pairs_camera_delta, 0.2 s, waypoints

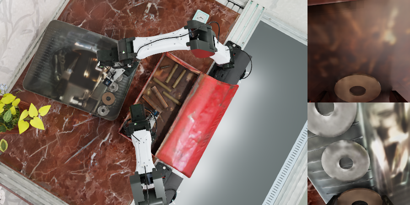R -129 -153 1214, -17 4 98, -79 -60 -12, 51. L -53 142 1268, -4 21 98, 84 54 -8, 70. Camera 1292, 0 -11 -99

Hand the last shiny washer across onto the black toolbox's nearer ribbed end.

R: position x=+0 y=+0 z=+1 rotation rx=+0.0 ry=+0.6 rz=+0.4 grip=+10 | L: position x=+0 y=-4 z=+4 rotation rx=+1.1 ry=-0.1 rz=-0.5 grip=-31
